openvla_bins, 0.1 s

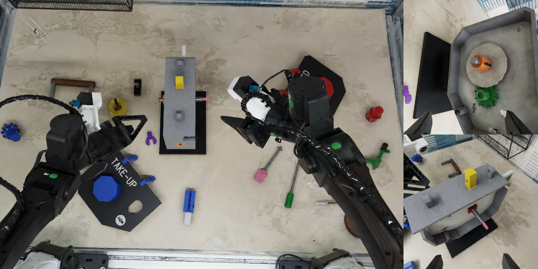R 68 -54 803, -72 -29 63, 53 -82 23, 57. L -155 -20 892, 66 -43 62, 54 -30 -79, 66. Camera 1002, 1 -30 -95

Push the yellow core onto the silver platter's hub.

128 128 128 128 128 128 157 125 125 131 133 119 139 181
